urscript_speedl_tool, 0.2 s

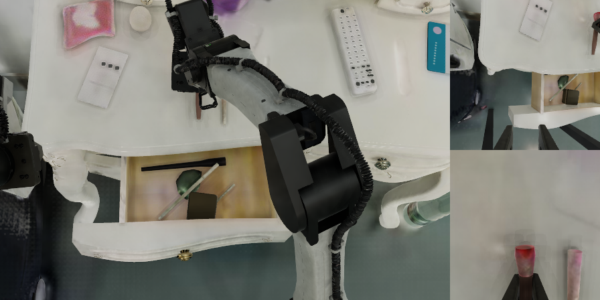R 49 866 459, -1 91 42, 100 0 2, 11. L -194 719 246, 22 85 48, 96 -27 4, 23. Camera 895, 10 93 34, 99 -11 0

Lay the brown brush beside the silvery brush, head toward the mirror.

speedl(in_tool([-0.008, 0.002, 0.011, 0.00, 0.00, 0.00]), a=5) # right
rq_move(243) # right
speedl(in_tool([-0.002, 0.002, 0.001, 0.00, 0.00, 0.00]), a=5) # left
rq_move(193) # left
